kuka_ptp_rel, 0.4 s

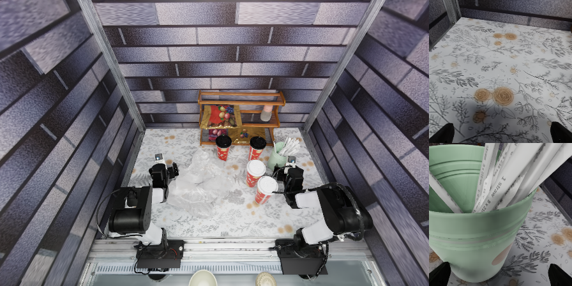R joints 6 88 18 50 18 1, 370 -324 91, 91 -23 -35, -21 -97 10, 95. L joints 2 90 23 39 -7 -7, 386 340 81, 88 16 -44, 20 -98 4, 95. Camera -125 69 899, 64 0 -77, 0 -100 0

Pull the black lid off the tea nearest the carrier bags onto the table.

L: PTP_REL {A1 0.02, A2 -7.76, A3 4.29, A4 -9.88, A5 8.26, A6 4.39}
